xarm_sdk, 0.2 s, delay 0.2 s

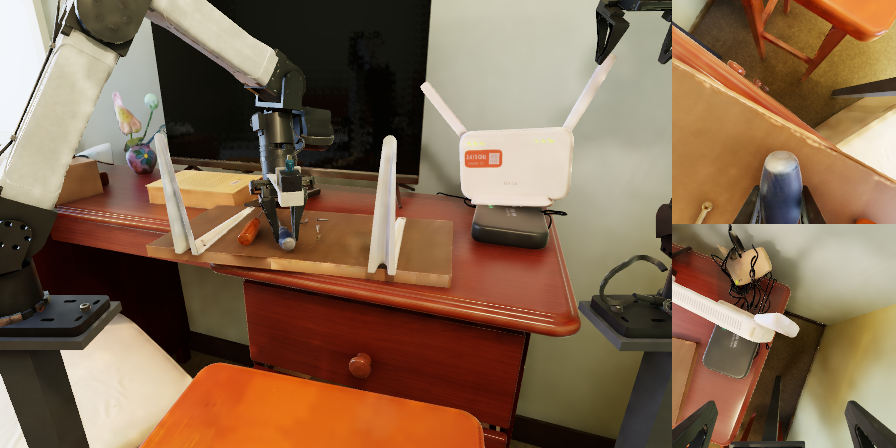R 278 -447 310, 45 0 -89, -1 -100 0, 95. L 201 99 43, -33 -9 -94, -28 96 1, 27. Camera -408 1 289, 94 2 -35, 2 -100 -1
right.set_servo_cartesian([278.0, -447.1, 309.6, -179.7, -26.8, -0.7])
right.set_gripper_position(850)
left.set_servo_cartesian([200.6, 99.1, 43.4, 179.6, -20.0, -163.6])
left.set_gripper_position(242)

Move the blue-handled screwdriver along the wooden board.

right.set_servo_cartesian([277.9, -447.0, 309.7, -179.7, -26.8, -0.7])
left.set_servo_cartesian([201.6, 97.5, 43.9, 179.8, -19.9, -163.2])
left.set_gripper_position(367)
